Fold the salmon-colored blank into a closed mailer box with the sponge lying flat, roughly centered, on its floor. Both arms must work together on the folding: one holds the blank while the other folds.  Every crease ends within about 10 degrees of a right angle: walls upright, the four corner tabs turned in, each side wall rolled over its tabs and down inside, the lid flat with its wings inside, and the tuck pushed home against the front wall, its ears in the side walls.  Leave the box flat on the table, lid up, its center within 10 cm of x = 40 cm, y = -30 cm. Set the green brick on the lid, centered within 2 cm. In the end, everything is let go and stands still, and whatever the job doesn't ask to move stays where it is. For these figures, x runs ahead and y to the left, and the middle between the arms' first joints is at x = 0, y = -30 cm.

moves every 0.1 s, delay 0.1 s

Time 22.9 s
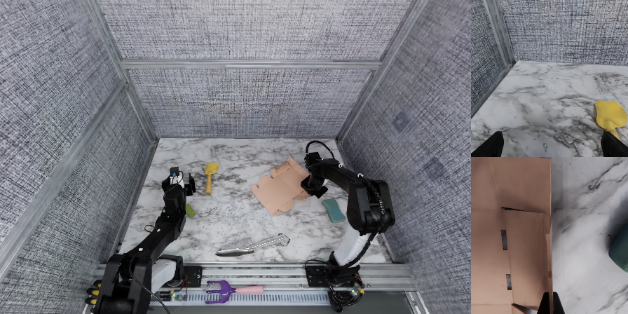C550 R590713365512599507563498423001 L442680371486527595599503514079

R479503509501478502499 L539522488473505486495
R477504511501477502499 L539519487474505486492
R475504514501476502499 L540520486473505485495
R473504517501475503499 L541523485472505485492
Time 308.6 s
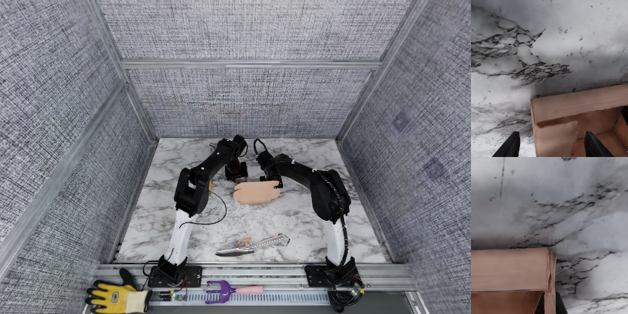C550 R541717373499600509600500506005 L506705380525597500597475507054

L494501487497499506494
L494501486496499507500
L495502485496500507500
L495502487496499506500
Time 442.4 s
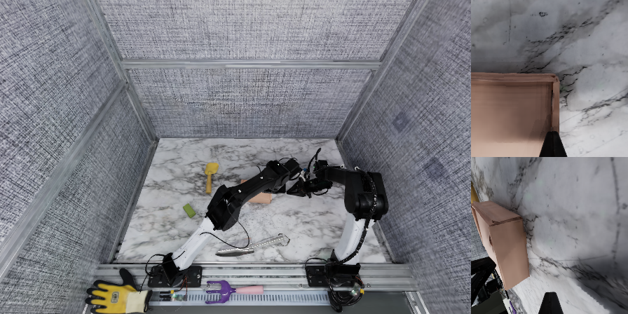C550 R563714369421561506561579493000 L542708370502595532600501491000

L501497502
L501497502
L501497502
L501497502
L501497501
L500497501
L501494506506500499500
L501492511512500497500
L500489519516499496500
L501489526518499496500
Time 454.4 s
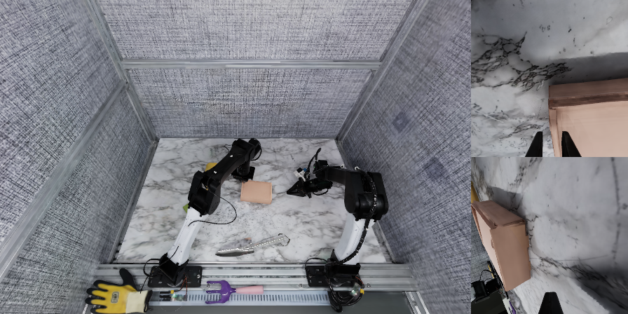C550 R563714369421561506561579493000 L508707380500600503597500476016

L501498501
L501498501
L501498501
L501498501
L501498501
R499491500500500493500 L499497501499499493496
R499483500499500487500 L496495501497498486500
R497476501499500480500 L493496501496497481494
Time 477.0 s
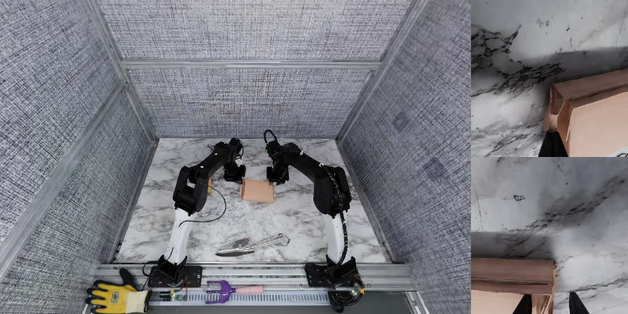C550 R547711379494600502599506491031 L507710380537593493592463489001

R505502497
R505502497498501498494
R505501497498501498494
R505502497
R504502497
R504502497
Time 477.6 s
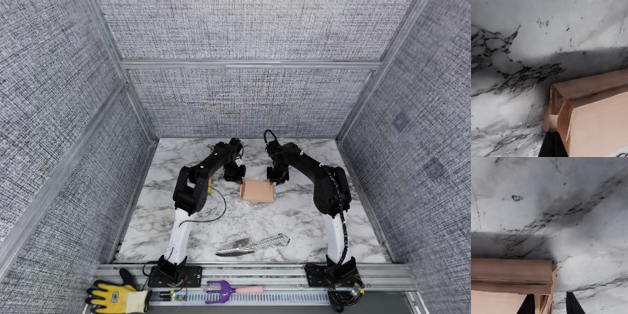C550 R548711379495600502599505491026 L507710380537593493592463489001

R503502497
R503502497
R503502497
R503502497
R503502497
R503502497
R503502497
R503502497
R503502497
R503502497
R503502497
R503502497
R503502497
R503502497
R503502497
R503502497
R503502497 L498493498
R503502497 L496487496
R503502497 L499486490501499506500
R502502497 L501485484502498512500
R502502497 L502486481503499517518
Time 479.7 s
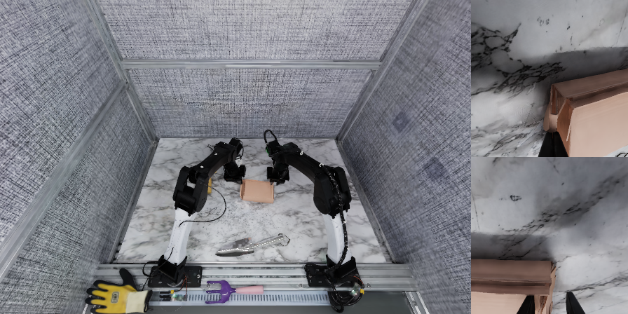C550 R548711379495600502599505491026 L507710379535593493593464490001

R502502497 L500487480504499521518
R502502498 L502488485504499517533
R501502498 L510487496506499510521
R499500496 L512491503506498504511
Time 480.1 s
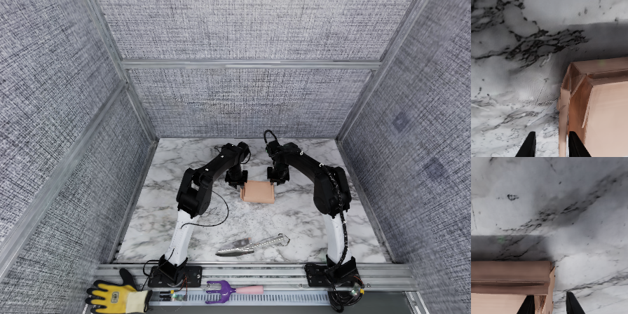C550 R549711379496600501600504491026 L504710372513599491598486488038

R498499494 L514495508507498500500
R496498493 L514500508506498498500
R496498490 L516503507505498496500
R495498487 L517506506504498496500
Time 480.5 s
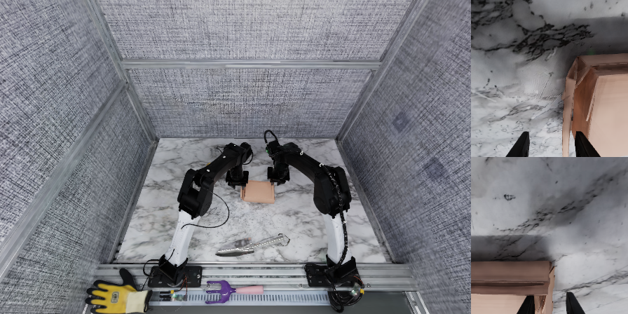C550 R549711379497600501599503490026 L504710372509599493599490489038

R495497484 L517508506504499495500
R494498484 L518506508505499495500
R494498487 L518505507505499495500
R492498490498498503500 L518503507505499495500
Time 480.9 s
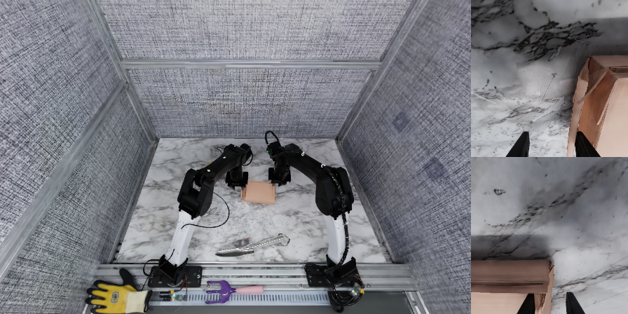C550 R550711377498600502599502488026 L503711372509599493599490489038

R492498490498498503500 L518503507505499495500
R492498490498498503500 L519502507504499494500
R492498491498498503500 L520502507504499494500
R491498491498498503500 L519502507504499494500
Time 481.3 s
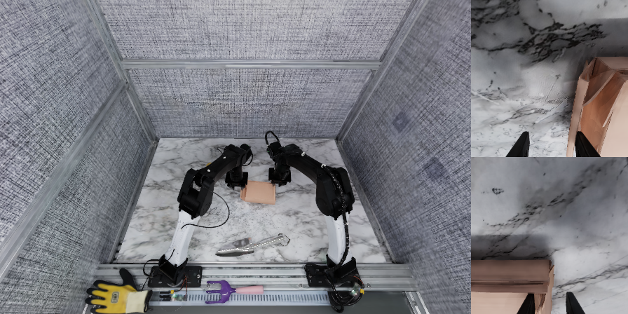C550 R550711377498600502599502488026 L503711372508599493599492490038

R491498491498498503500 L519501507504500494500
R491498491498498503500 L517501507504501494500
R491498491498498503500 L515501506504501495500
R491498491498498503500 L503501503
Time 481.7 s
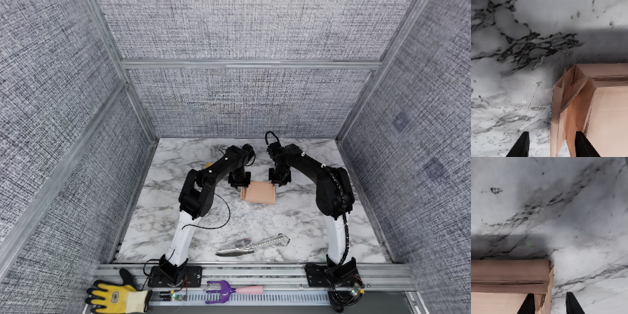C550 R551711377499600502599501488026 L508712373512599497599488489038

R489498492498498504500 L498500504
R489498492498498504500 L498500504
R489498492498498504500 L498500503
R489498492498498504500 L498500503
R488498492498498504500 L498500502
R488498492498498504500 L499499502
R488498493498498505500
R488498493498498505500 L499497501
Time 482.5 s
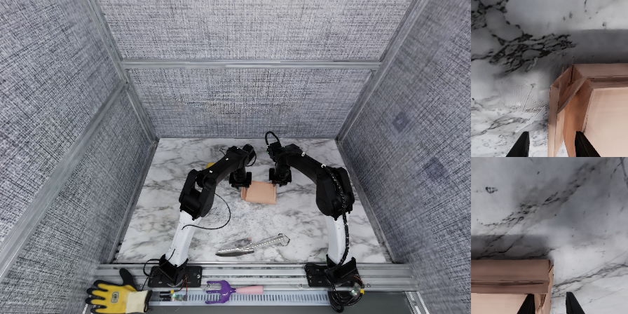C550 R551711377500600502599500488025 L508712373513599497599487489038

R489498493498498504500 L499494501
R489497493498498504500 L499493501
R488498493498498504500 L499490501
R488498493498498504500 L498487501
R489498493498498504500 L498486501
R490498494498498504500 L498487500
R490498494499498504500 L496489499
R491498495499499504500 L495491497
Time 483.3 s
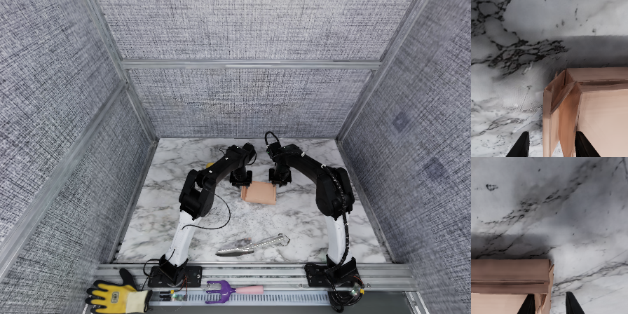C550 R551711376500600501599500488025 L509711374514599498598486489038

R491498495499499504500 L494491497
R491498497499499504500 L494492497
R491498497499499504500 L494492497
R492498498499499504500 L494493497
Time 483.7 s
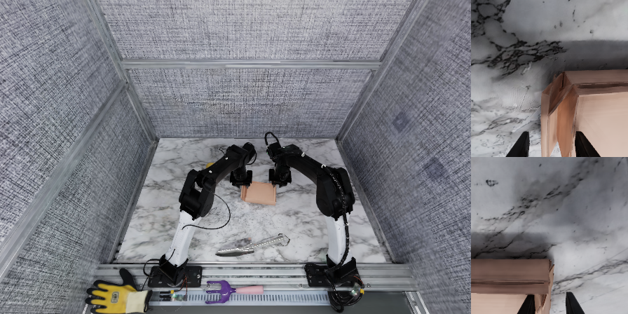C550 R551711375499600501599501489025 L510710374515599499598485489038

R492498498500499503500 L494495496498500502500
R493498499 L494498497
R493498500 L495499498
R494498501 L497499500
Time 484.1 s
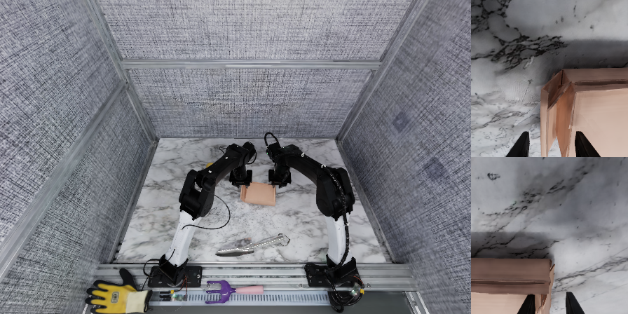C550 R550711375499600500599501489025 L509709373514599497598486489038

R494498502 L498499501
R495498502
R495498502
R496498503
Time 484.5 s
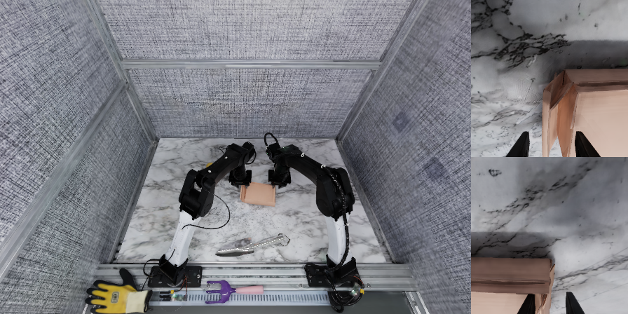C550 R550711374498600499599502489025 L508709373513599496599486490038

R496498503
R497498503
R498498503
R499498503
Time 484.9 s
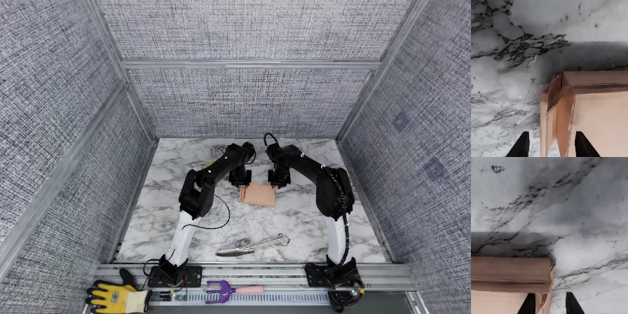C550 R549711374497600499599502490025 L508709373513599496599486490038

R500498504
R500498504
R501498504
R501498504
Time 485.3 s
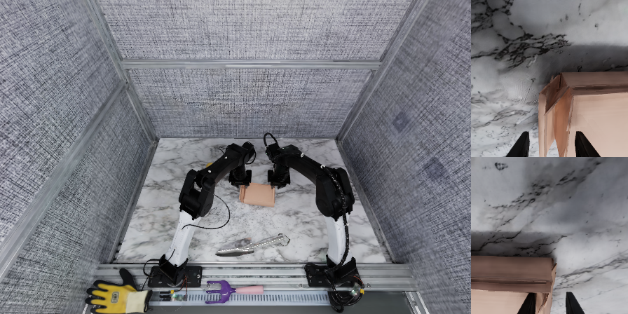C550 R549711374497600498599503490025 L508709373513599496599486490038

R501499504
R502498504
R502498504 L502500496500502500506
R501498504 L504501493500504500506
R501498504 L504500493500504500500
R501498503 L506500495501503500500
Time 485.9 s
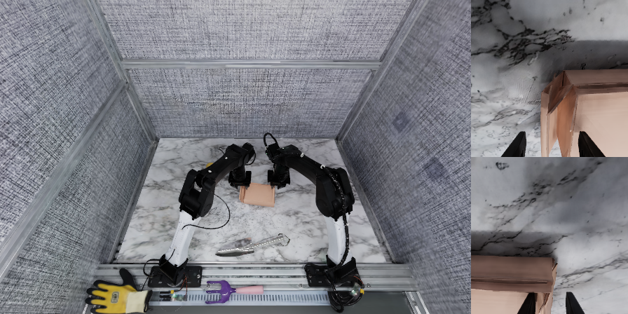C550 R548711374497600498599503490025 L507710372512599494599487488044

R501499503 L506501498
R501499503 L506502499
R501499502 L506504499
R501499501 L507505500503501498500
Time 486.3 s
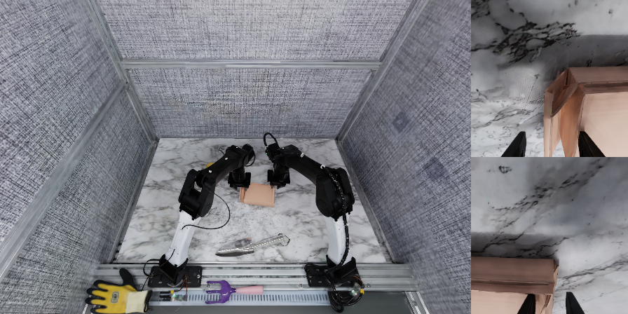C550 R548711374496600499599504490025 L507711371512599494599488488044

R502499501 L507505500503501499500
R502499500 L507505500
R502499500 L507504500
L507504500
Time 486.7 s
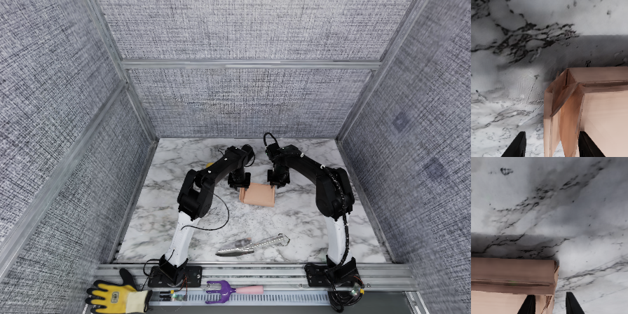C550 R548711374496600500599504490025 L507711371513599495598487488044

L507505500
L507504500
L506504500
L505505500
L504505500
